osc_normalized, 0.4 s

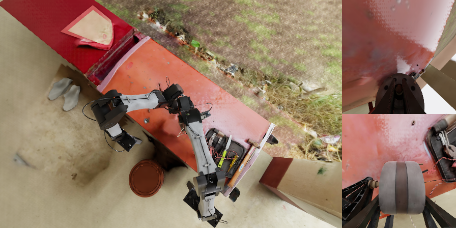R 307 30 99, 19 -6 -98, -51 -86 -4, 74. L 359 100 53, 31 -56 -77, 69 -43 58, 15. Camera 124 16 894, 19 15 -97, 63 -78 0

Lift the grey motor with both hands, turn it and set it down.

[0.024, 0.002, 0.058, 0.005, -0.041, 0.009, 0.25, 0.039, 0.001, 0.084, -0.017, -0.058, 0.011, 1.00]
